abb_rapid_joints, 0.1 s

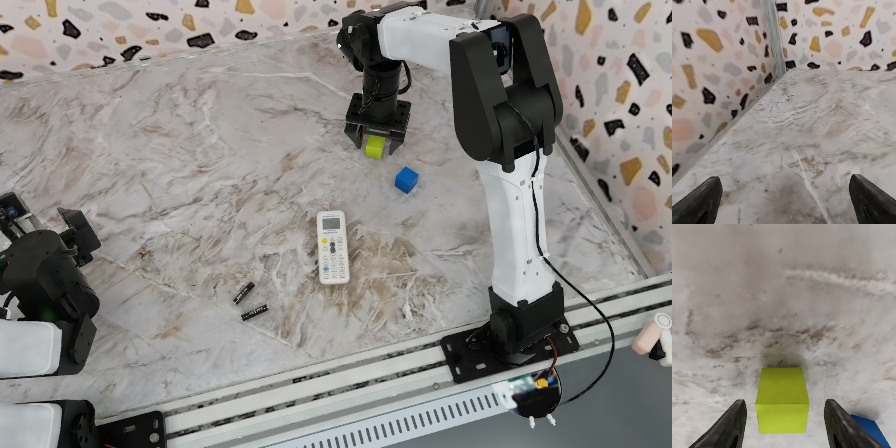R joints 13 126 99 -66 0 42, 398 -213 27, -3 -1 -100, -49 -87 2, 57. L joints -10 83 6 60 -37 -2, 314 351 101, 86 46 -21, 44 -89 -14, 94. Camera -126 -4 698, 49 -12 -86, -25 -97 0
T_ROB_R: MoveAbsJ [12.7,125.8,98.5,-65.6,0.1,42.0], vmax, fine, tool0;
T_ROB_R: g_MoveTo 56.6;
T_ROB_L: MoveAbsJ [-10.4,82.6,6.3,60.2,-37.4,-1.6], vmax, fine, tool0;
T_ROB_L: g_MoveTo 93.6;

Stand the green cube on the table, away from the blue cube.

T_ROB_R: MoveAbsJ [12.5,126.6,98.0,-63.4,0.4,42.1], vmax, fine, tool0;
T_ROB_R: g_MoveTo 56.2;
